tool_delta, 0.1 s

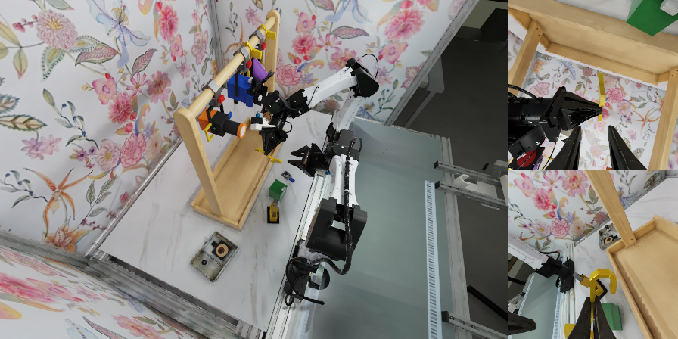R 40 659 531, -36 33 -87, -67 56 49, 4. L 137 647 488, -72 50 48, -38 31 -87, 32. Camera 883, -1 83 56, 100 1 0

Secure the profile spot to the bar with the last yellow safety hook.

R519484494503506491496 L495505510496497506501
